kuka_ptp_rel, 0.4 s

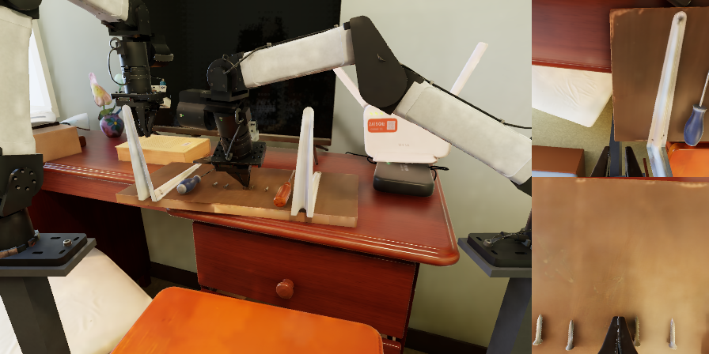R joints 70 152 140 -74 26 80, 246 63 34, 42 -9 -90, -20 -98 1, 2. L joints -17 104 88 -74 0 -4, 319 303 132, -1 1 -100, -24 -97 -1, 15. Camera -408 1 289, 94 2 -35, 2 -100 -1

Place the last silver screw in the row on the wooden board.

R: PTP_REL {A1 0.22, A2 -0.20, A3 -0.58, A4 0.35, A5 0.18, A6 0.24}
R: GRIP(0.0)
L: GRIP(14.6)
